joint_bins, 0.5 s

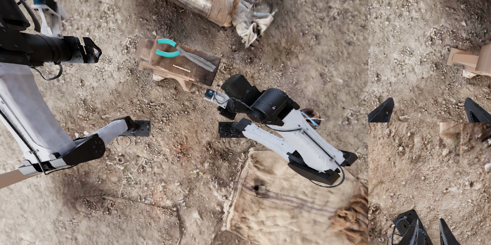R joints 48 59 61 -79 -4 -19, 113 -157 179, 9 21 -97, 92 -39 0, 29. L joints 14 75 93 -81 6 12, 272 350 304, 45 1 -89, 2 -100 0, 94. Camera 47 7 718, -3 0 -100, 2 -100 0

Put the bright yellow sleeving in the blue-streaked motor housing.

187 130 127 126 128 143 79 128 128 128 128 128 128 255
